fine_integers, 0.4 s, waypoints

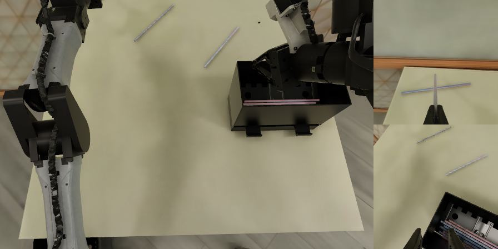R 388 -122 250, 55 40 -73, 45 -88 -15, 30. L 738 278 133, 92 4 -40, 5 -100 0, 5. Camera 101 44 654, 38 -4 -92, -5 -100 2
38799,-12250,25017,-26102,-5411,-9642,3040,73848,27811,13264,-26030,-670,-17125,485

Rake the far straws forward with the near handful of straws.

38783,-12220,25008,-26056,-5432,-9571,3104,73856,28005,13203,-26068,-861,-16932,280
